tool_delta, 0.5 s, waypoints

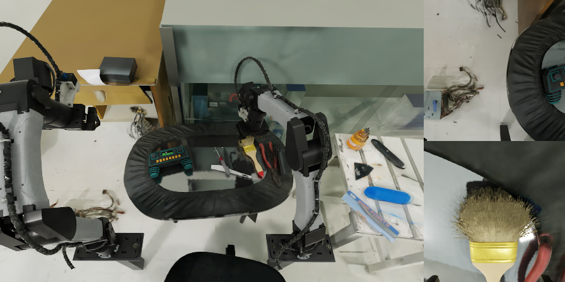R 161 805 554, -1 100 0, 95 1 31, 70. L -365 560 435, 1 89 46, 100 0 -1, 93. Camera 872, 1 83 56, 100 -1 0

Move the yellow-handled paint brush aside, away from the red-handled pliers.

R494499563500497500499
